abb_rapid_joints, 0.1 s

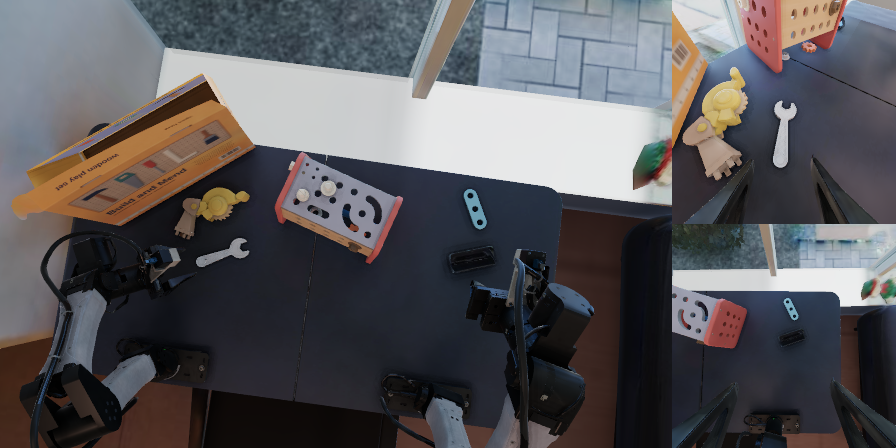R joints -13 76 98 -85 -7 -11, 270 -354 318, 49 1 -87, -1 -100 -1, 92. L joints 28 81 36 -44 55 83, 238 281 84, 39 -72 -58, -84 -53 9, 56. Camera 263 -65 1144, 10 2 -99, 13 -99 0
T_ROB_R: MoveAbsJ [-13.4,76.3,98.4,-84.5,-6.5,-11.0], vmax, fine, tool0;
T_ROB_R: g_MoveTo 91.8;
T_ROB_L: MoveAbsJ [27.8,81.1,35.8,-44.4,55.0,83.1], vmax, fine, tool0;
T_ROB_L: g_MoveTo 56.4;

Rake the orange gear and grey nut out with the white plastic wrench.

T_ROB_L: MoveAbsJ [27.3,84.5,32.2,-38.0,58.9,88.5], vmax, fine, tool0;
T_ROB_L: g_MoveTo 56.8;
